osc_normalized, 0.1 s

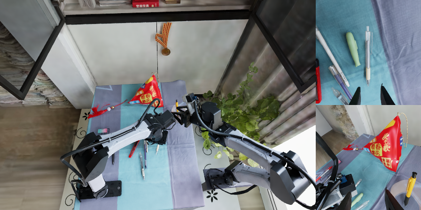R 296 -75 196, 59 74 -33, 66 -68 -32, 45. L 200 20 79, 8 -11 -99, -31 -95 8, 26. Camera -95 32 933, 51 -3 -86, -8 -100 -1

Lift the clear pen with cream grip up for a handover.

[-0.002, -0.001, -0.002, 0.006, -0.001, -0.005, -0.01, 0.001, 0.004, -0.034, 0.001, -0.001, -0.013, 0.45]
